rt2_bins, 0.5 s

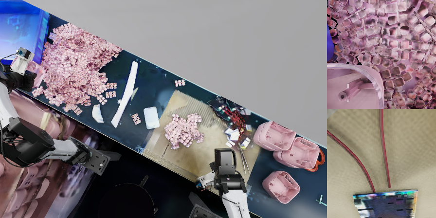R 220 -235 43, 23 -14 -96, 59 81 2, 47. L 196 607 151, 49 12 -86, 9 -99 -8, 3. Camera 149 2 1014, 18 9 -98, 46 -89 0

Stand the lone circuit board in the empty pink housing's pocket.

0 127 129 114 122 122 136 61 128 128 128 128 128 128 255
